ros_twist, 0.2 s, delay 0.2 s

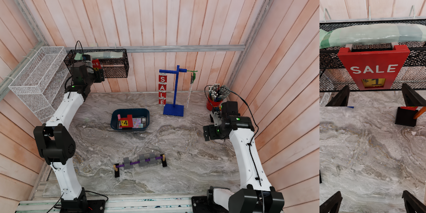R 268 -327 208, 37 2 -93, 6 -100 0, 91. L 621 290 330, 96 0 -28, 0 -100 0, 77. Camera -114 -51 893, 64 -2 -77, -3 -100 0

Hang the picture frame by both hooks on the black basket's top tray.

right_twist: {linear: {x: 0.000, y: 0.000, z: 0.000}, angular: {x: 0.00, y: 0.00, z: 0.00}}
right_gripper: {position: 0.091}
left_twist: {linear: {x: -0.030, y: 0.001, z: 0.013}, angular: {x: 0.00, y: 0.00, z: 0.00}}
left_gripper: {position: 0.078}
